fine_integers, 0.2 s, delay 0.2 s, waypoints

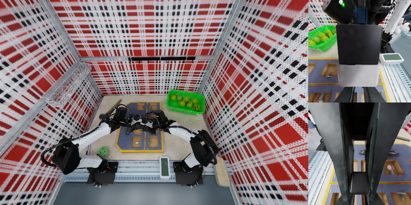R 231 15 160, 0 87 -48, 100 -1 -1, 16. L 231 14 208, -1 -92 -38, -100 0 1, 16. Camera -123 -76 892, 65 1 -76, 0 -100 -1
23054,1454,15972,-15780,-15617,-9216,1564,23093,1387,20807,14915,-14903,9863,1552

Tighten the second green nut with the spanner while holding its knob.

22982,1360,16522,-15767,-15701,-9352,4606,23075,1397,20783,14959,-14989,9893,0
